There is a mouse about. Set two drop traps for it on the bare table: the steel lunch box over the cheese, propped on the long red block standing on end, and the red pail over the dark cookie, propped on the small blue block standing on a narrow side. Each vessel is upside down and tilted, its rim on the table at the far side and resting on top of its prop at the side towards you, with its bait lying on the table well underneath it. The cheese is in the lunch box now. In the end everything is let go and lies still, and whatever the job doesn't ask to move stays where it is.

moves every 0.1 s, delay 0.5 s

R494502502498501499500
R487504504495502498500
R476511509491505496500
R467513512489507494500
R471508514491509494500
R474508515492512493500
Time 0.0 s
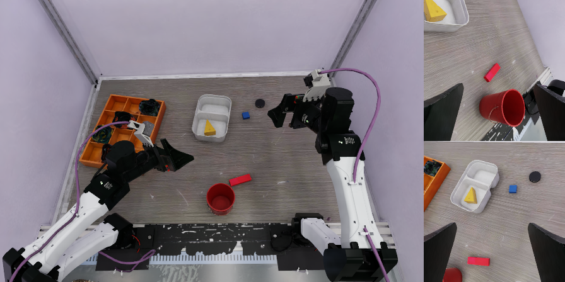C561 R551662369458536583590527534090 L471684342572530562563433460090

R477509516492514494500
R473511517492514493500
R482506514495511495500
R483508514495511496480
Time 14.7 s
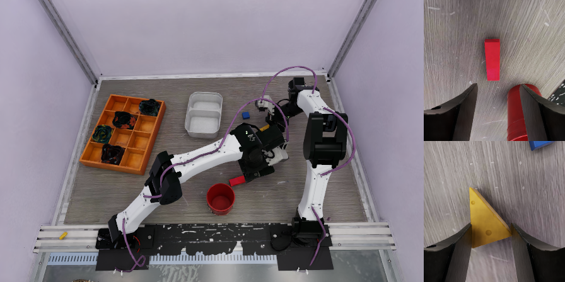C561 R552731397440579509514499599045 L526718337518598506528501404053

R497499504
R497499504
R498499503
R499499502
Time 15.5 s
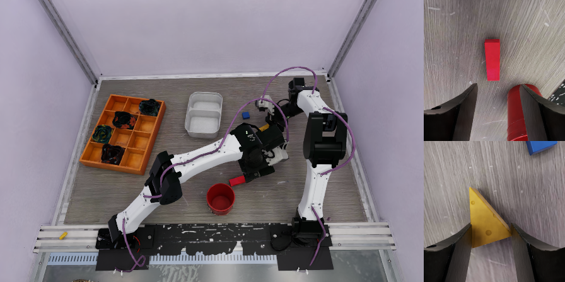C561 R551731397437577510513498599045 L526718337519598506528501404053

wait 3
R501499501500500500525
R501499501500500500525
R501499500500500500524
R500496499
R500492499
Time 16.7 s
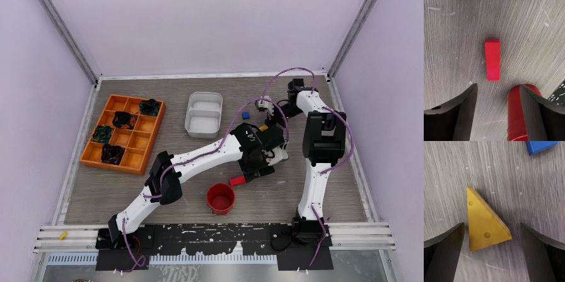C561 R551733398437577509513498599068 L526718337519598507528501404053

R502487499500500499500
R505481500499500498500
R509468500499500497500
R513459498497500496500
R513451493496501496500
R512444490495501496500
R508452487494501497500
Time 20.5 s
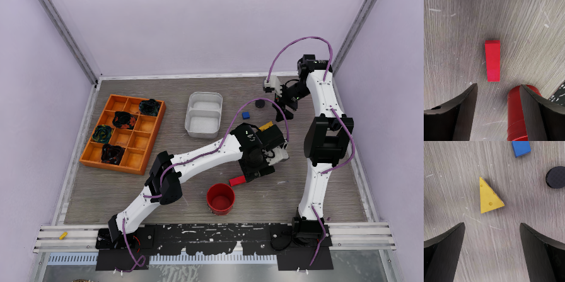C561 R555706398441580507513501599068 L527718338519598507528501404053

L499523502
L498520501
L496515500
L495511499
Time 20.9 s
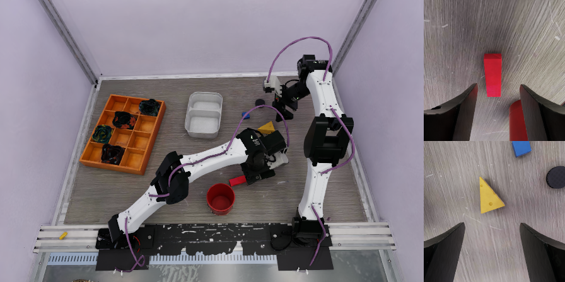C561 R555707398441580507513501599068 L528731338513599505528501404053

L494508499
L494507499
L493507498499500503500
L493506498
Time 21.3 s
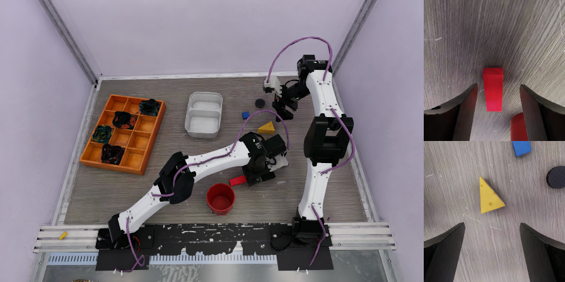C561 R555707398441580507513501599068 L529735339514599505528501404053

L494506499499500503460
L495504499499500502460
L497502500499500501460
L497501499499500501476
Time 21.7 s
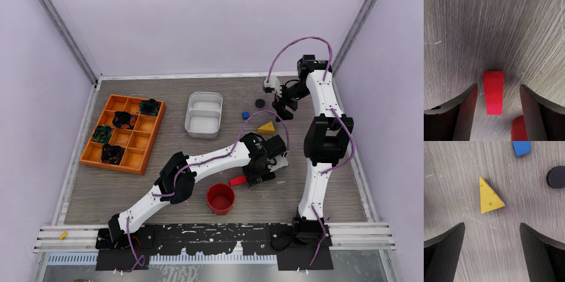C561 R555707398441580507513501599068 L529736339514599506528501404053

L497502499499500501476
L498502498499500501476
L498501498
L498501498
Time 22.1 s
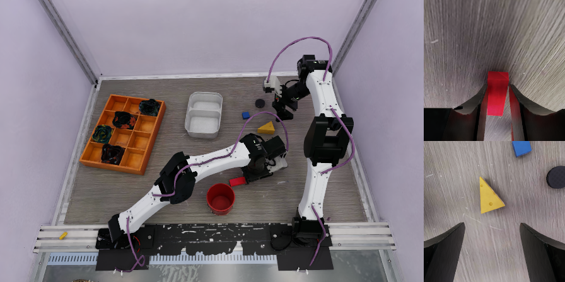C561 R555707398441580507513501599068 L528737339513599505528501404025

L498494499
L498487499
L501479503500500495490
L504470507501501490490
L511467512503502482490
L517462516504503475490
L525457522506503468490
L535453526508504463490
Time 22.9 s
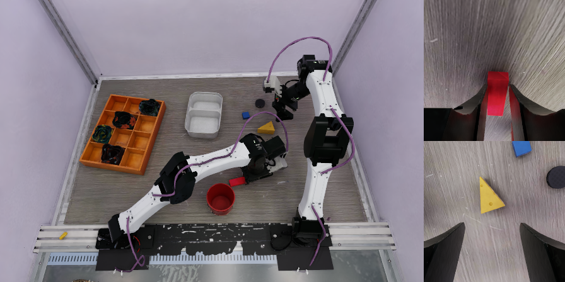C561 R555707398441580507513501599068 L528737339511599505528501404025

L542452529509505460490
L545451529509506459490
R502495495500503500500 L547451529509506458490
R504491490501506501500 L546450530510506458490
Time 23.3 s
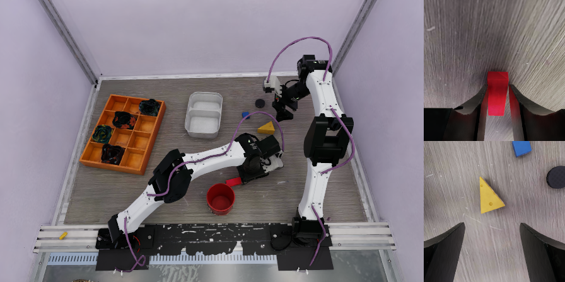C561 R555707398441580507513501599068 L525736339518598503527498404024

R507481480501512501500 L546449530511506459490
R511463476506517500500 L545449529511507460490
R512454483510517500500 L541451525510506465490
R513451483512518499500 L538452524510506467490
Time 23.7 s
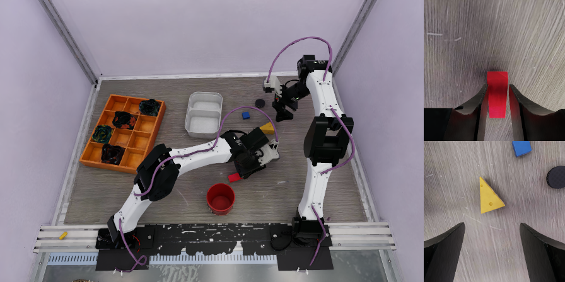C561 R555707398441580506513502599068 L528733345542591505525494403024

R514458482510519499500 L535452523510506468490
R514470479506518500500 L532453521510505470490
R516470477505519499500 L531454521509505469490
R517469475506520499500 L530454521509505469490
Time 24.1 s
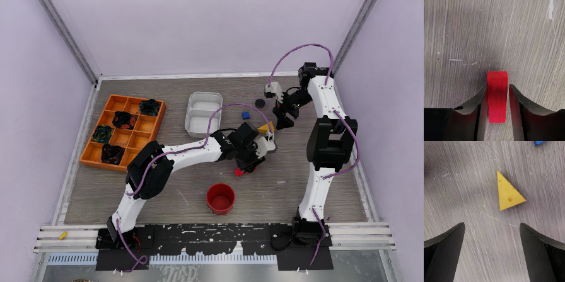C561 R556708389441580506522509597068 L534730350561579507522492403025

R516471475506519498500 L529456519508505470490
R517470472507519498500 L529458519508505470490
R518471472507520498500 L528463517507505470490
R518476473506519498500 L525468515506506472490
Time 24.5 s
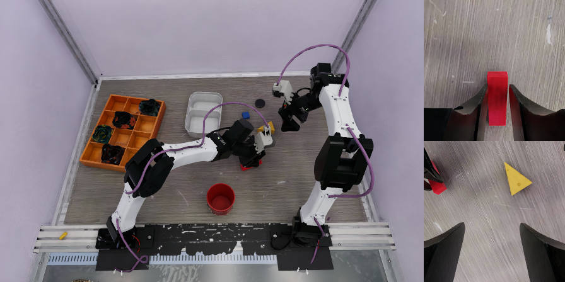C561 R559697381442579519538505592068 L539728355575565508518492402025

R518477471505520498500 L523468515506506472490
R518478470505520498500 L523464516507506470490
R517482472504518498500 L521463514507505472490
R518483469503520498500 L520464514508506471490
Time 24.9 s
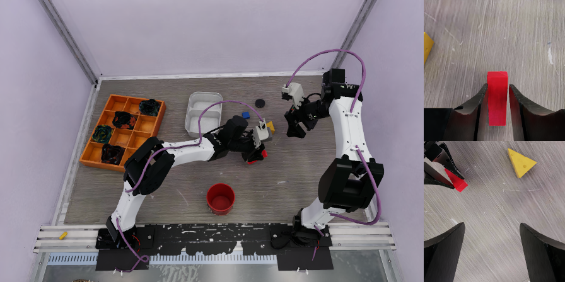C561 R564690371447579530554504584068 L543723360587549510514494401024

R517485467503521499500 L519466513508506471490
R515489471502518499500 L517467512508505474490
R514491472502518499500 L515469512507504475490
R512493477502516499500 L512472511506504478490
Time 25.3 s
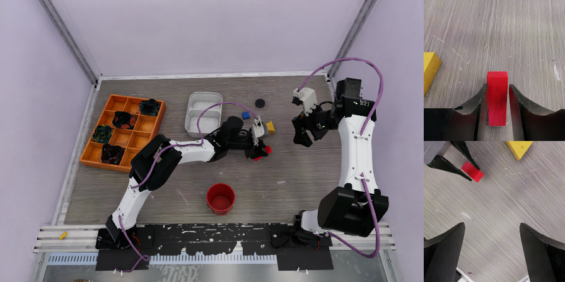C561 R568685360454578542568501573068 L548723364595531508511494401025

R512497479501515499500 L511473510506503479490
R511496482501513498500 L508475509505503482490
R509496487501510498500 L506480507505502486490
R508497491501508498500 L505483506504502489490
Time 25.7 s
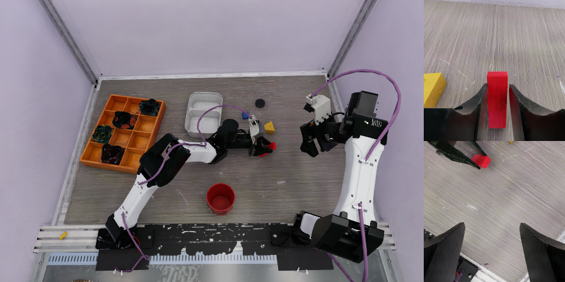C561 R573681350462577551580500559068 L552721367599512506507495400025

R508498493501507498500 L504487505504502490490
R508498494502507497500 L504490504503502492490
R507497495502506497500 L503491504503502493490
R506497497503504497500 L502494503502501495490
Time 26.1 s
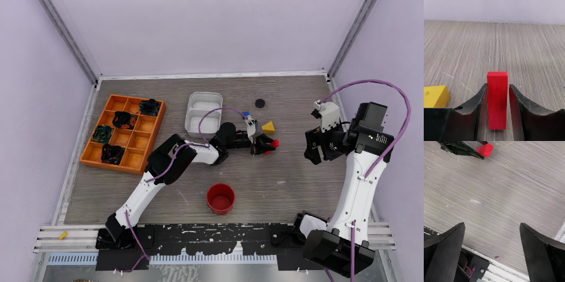C561 R575680344469577556588501548068 L554721369600498505505497400025

R506496500502503497500 L502497503501501496490
R505497501502502497500 L502497503501501497490
R505497502502502497500 L502497503
R505497502502502497500 L502497503
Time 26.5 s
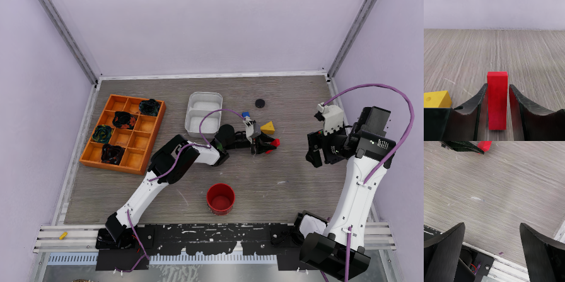C561 R576680341472577557590502543068 L555720370600491504504500400025

R504497502502501497500 L502497503
R504497503503501498500 L502497503
R503497503503501498500 L501497503
R502497503 L500497502
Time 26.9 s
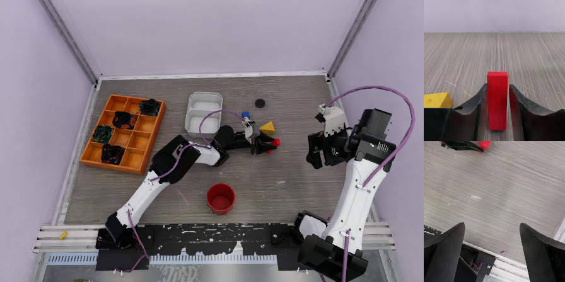C561 R577680340473577558591501541068 L555720370599489503503500400025

R502498503 L500497501
R501500502 L500497501
L500498501
L500498501
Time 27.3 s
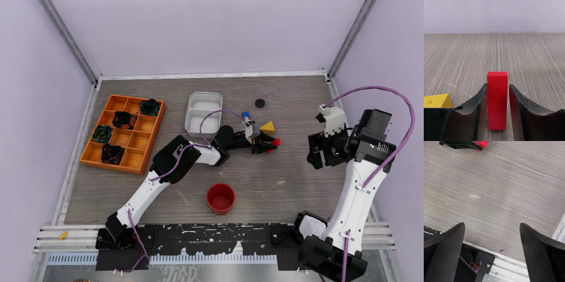C561 R577679340475577558592500540068 L555720370599488503503501400025

L500498501
L500498501
L500498501
L500498501
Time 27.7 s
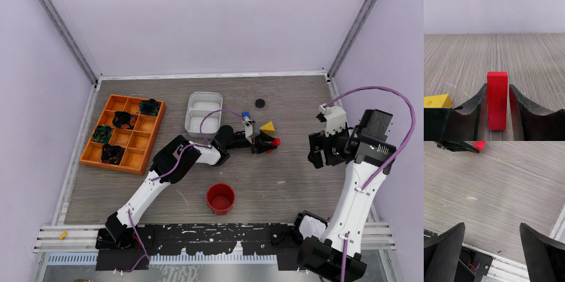C561 R578679340476576560592498540068 L555720371599488502502500400025

L500498501
L500499501500500499507
L500500500
L499502500
L497504498
L494504498
L491504498
L488504498
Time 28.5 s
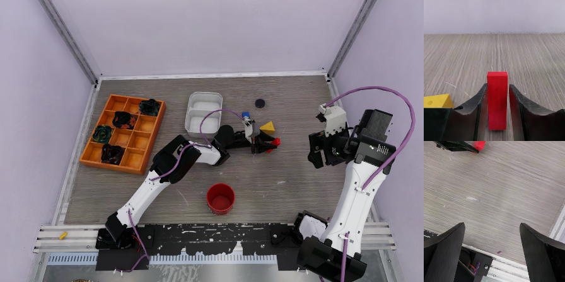C561 R578679340476576560592498540068 L555720371599488502502500400025

L486504497
L489504496
L489505495
L488505495498501503500
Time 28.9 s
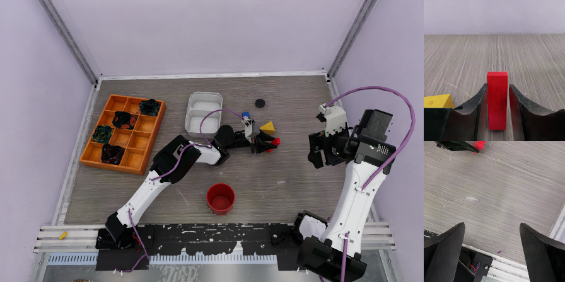C561 R578679340476576560592498540068 L555720371599487502502500400025

L489505495498501503500
L490505495498501504500
L491505496497501504500
L492505496497501504500
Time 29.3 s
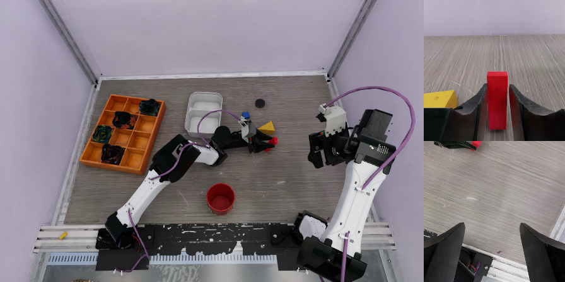C561 R578679340476576560592498540068 L553720372599485503503502400025

L493505496497501504500
L494505496497501504500
L495505496497501504500
L495505496497501504500
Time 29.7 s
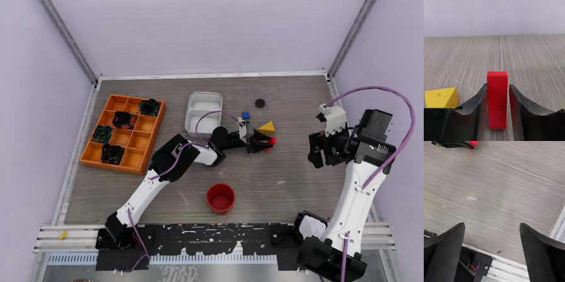C561 R578679340476576560592498540068 L551720372599484503503503400025

L495505496497501504500
L496505496497501504500
L498505496498501503500
L500504497499501502500
L501504497
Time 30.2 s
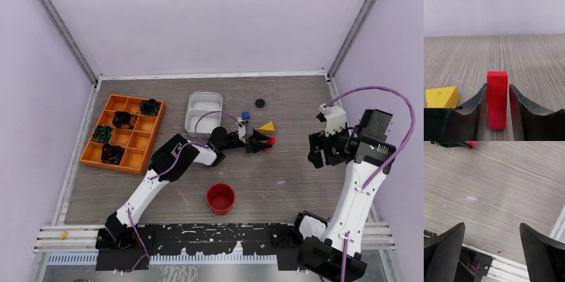C561 R578679340476576560592498540068 L550720372599484503504503400025

L501504497
L501504497
L501503497
L501503497
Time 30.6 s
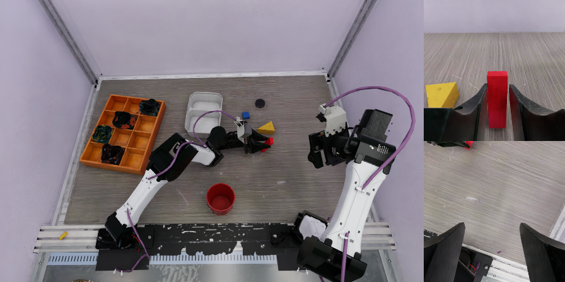C561 R578679340476576560592498540068 L549720371599486503504501400025

L501503498
L501503498
L501503498
L501503498
L501503499
L500503499
L500502500
L500502500
L500502500
L500502500
L500502500
L500502499
L500502499
L500502499
L500503500499500502509
L500505500
L500507501499500503500
L501508501499499504500
L500508501499499504500
L499508501499499503500
L496508502
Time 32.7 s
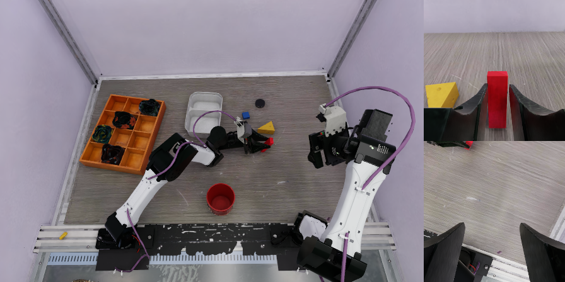C561 R578679340476576560592498540068 L549720371599486503503502400025

L494508501
L492508500
L492505501
L492493504
